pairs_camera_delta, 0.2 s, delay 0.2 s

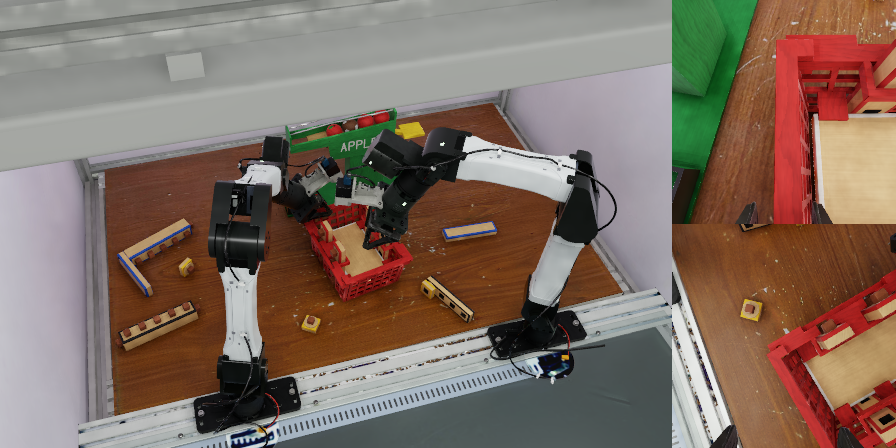R 66 18 1247, -47 60 65, 11 -70 71, 55. L -27 -37 1466, 64 24 73, 44 67 -60, 27. Camera 1164, 1 -67 -74

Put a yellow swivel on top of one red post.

R: position x=-52 y=+24 z=-5 rotation rx=+2.2 ry=+0.6 rz=+6.4 grip=+1 | L: position x=+0 y=+0 z=+0 grip=+1
